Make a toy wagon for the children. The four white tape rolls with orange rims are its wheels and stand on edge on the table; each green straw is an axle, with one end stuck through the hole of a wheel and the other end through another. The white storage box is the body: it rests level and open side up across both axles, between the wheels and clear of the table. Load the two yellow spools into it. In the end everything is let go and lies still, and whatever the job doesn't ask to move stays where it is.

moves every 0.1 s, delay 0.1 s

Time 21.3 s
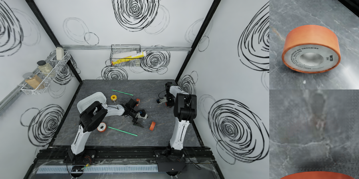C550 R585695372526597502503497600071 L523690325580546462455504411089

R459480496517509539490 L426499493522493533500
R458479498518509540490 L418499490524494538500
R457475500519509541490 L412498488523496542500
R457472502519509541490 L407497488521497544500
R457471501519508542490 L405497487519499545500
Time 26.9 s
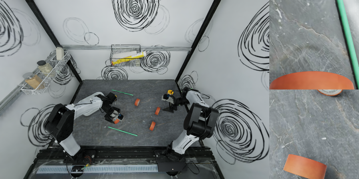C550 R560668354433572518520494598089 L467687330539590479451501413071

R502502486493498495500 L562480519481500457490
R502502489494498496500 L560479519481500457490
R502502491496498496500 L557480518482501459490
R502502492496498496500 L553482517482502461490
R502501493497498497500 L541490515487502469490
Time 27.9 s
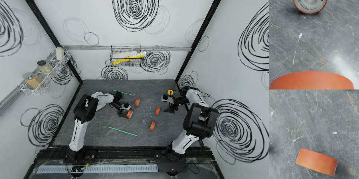C550 R560668350437577511518501598089 L493690341579543457454497411071

L506502498499501493490
L506501498499501493490
L506500498499501493490
L506499499499501493490
L505499498499501494490
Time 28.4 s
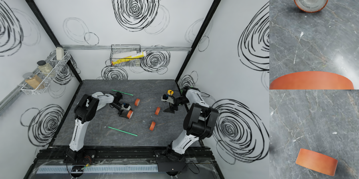C550 R560668350437577511517501598089 L493691341580542457454498411071

L504500498499501496490
L503499499
L501499500
hold
hold
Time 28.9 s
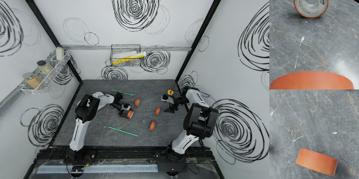C550 R560668350437577511517501598089 L494691341582538456453499412071

hold
L500507500
L501514499499500501490
R499499501500501499500 L501516499
R499499502 L502515499
R485502496498506496460 L501509498499501501519
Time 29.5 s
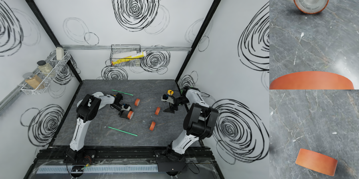C550 R560668350437577511517501598089 L494694341582537456453499412071

R472506488496509494460 L500507498499501502519
R453510476492510490460 L499507497499501502517
R446513473490510487480 L497504498
R442515474490510484489 L490498503501501502500
R442516475490510483500 L482494507502502503500
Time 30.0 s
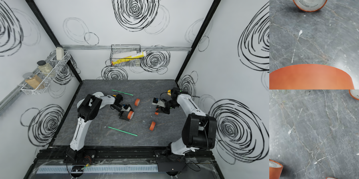C550 R541670341444582506518505598031 L494696341582536455452499412088

R442515478493511484500 L477490510501502504500
R441515479495512486500 L472490512500501504500
R441518479497514488500 L470493511500501507500
R440521480499514489500 L471495508499501509500
R441516484503516492500 L473497517504500516460
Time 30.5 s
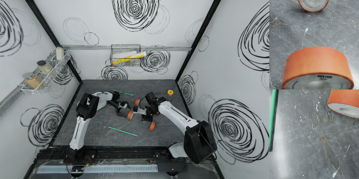C550 R512675325459591496516511598031 L487691347582537456452502412088

R440511489506517494500 L475499528508499522460
R442511491508518497500 L473499548515496527460
R442511492509518498500 L470499563520492531480
R449511496510515501500 L464500572522487531490
R455511499510512503500 L459501576522484530500
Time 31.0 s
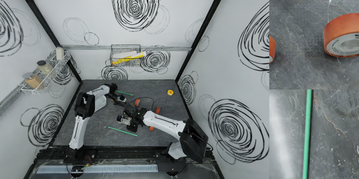C550 R489680311467594502522506597031 L481686365575560470455513412030

R468516506508508504500 L455503578523482529500
R477520510506505503500 L453502582524480528500
R486517513505504503500 L456501578523480526500
R492513511504503502500 L460499575523480523500
R495507511504503502500 L473502557518484517500
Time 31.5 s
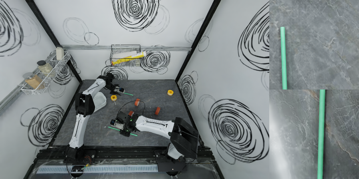C550 R480686309465594507525503597031 L468683394557582506466530411030

R495504510504503501500 L485505542514488512500
R496505510503503501500 L495513527508492507500
R497505509503503500500 L501518519506495504500
R498505508503503500500 L500514514504496503500
R499504505502502500500 L500508510503496503500
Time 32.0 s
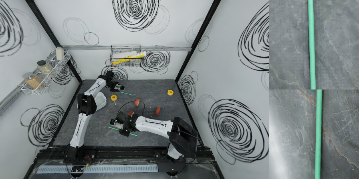C550 R478686310464593509526501597031 L465686405549585520471538412030

R500502503 L499504508503496503500
R500501502 L498502508503496503500
L497502507503496503500
L496501507502496503500
L497500505502497503500
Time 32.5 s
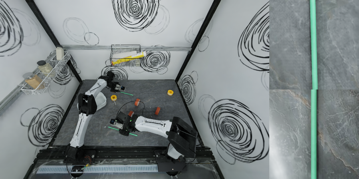C550 R478687311464593511527500596031 L465688406548585522471539413030

L498498504502498502500
L500497503
L500497502
L500497501
L500497500
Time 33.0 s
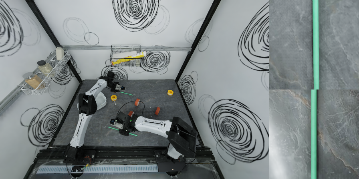C550 R478687311464593511527500596031 L465689407546586524472539412030

L500497500
L500497500
L500497500
L500497500
L500497500
L500497500
L500498500
R494514501 L505509505
R488527504501500501500 L509521509501499499500
R487533504 L512529509
R488530503501501502500 L513539505
R488516503501501503500 L511537502497500501500
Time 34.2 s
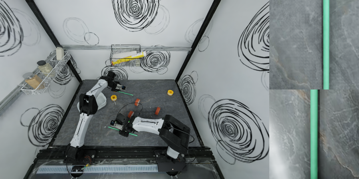C550 R478696311467594509528500596031 L467690410547584527473542414030

R488508503501500504500 L509529501
R491502502501500504500 L505517502
R493500501501500503500 L502510503
R495499500 L501509503
R496499500 L500510502
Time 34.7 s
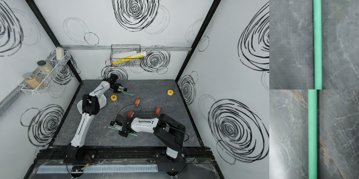C550 R476700312466594510528500596031 L470696410547585525472541413030

R497499500 L500510502
R497500500 L500510501
R497500499 L500510501
R498500499 L500509500
L500508499
